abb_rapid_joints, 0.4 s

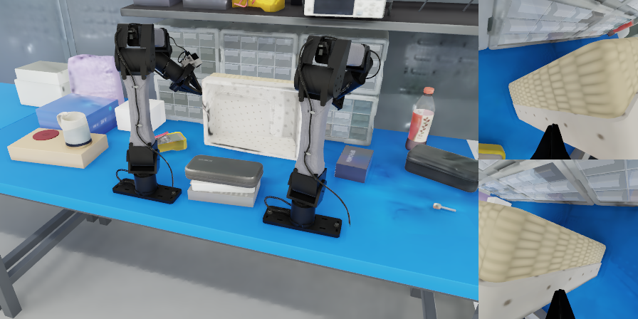R joints -14 89 77 -61 -46 -16, 345 -183 199, 36 67 -65, 30 -74 -60, 0. L joints 17 97 86 -69 50 26, 357 207 199, 31 -70 -65, -34 -72 61, 0. Camera -820 -332 635, 83 28 -48, 32 -95 0
T_ROB_R: MoveAbsJ [-13.6,89.3,76.9,-60.9,-46.3,-16.4], vmax, fine, tool0;
T_ROB_R: g_MoveTo 0.0;
T_ROB_L: MoveAbsJ [16.9,97.2,85.5,-69.2,49.9,26.2], vmax, fine, tool0;
T_ROB_L: g_MoveTo 0.0;

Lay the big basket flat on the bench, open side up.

T_ROB_R: MoveAbsJ [-10.6,86.4,75.1,-57.5,-46.0,-11.0], vmax, fine, tool0;
T_ROB_L: MoveAbsJ [14.0,93.6,82.9,-65.5,50.2,20.5], vmax, fine, tool0;
